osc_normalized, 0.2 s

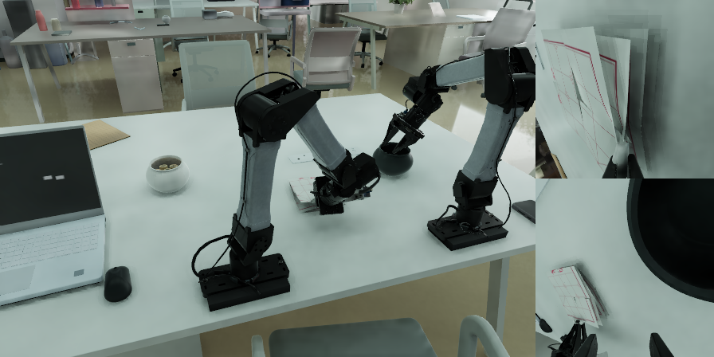R 287 -243 130, 13 51 -85, -44 -74 -51, 40. L 186 40 44, 70 -6 -71, -70 11 -71, 9. Camera -555 434 631, 81 -26 -53, -30 -95 1

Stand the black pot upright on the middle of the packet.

[0.063, -0.045, -0.010, -0.033, 0.006, -0.026, 0.13, -0.007, 0.001, -0.023, -0.006, -0.021, 0.001, 1.00]
